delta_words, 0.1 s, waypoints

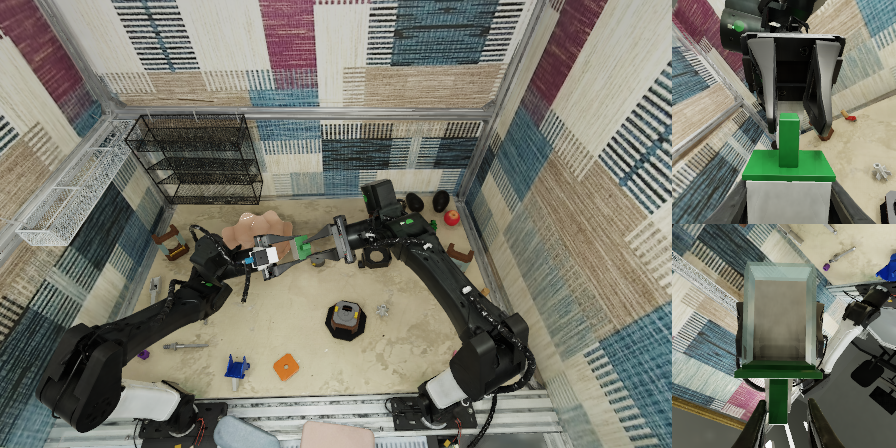R -61 555 395, -95 28 -10, 26 60 -76, 29. L -94 590 420, 97 -8 23, 24 60 -77, 47. Camera 893, -1 77 64, 100 1 0

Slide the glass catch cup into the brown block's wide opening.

R left 5 down 1 away 5 tipaway 1 cw 1 close 1 L right 0 tipaway 0 close 11
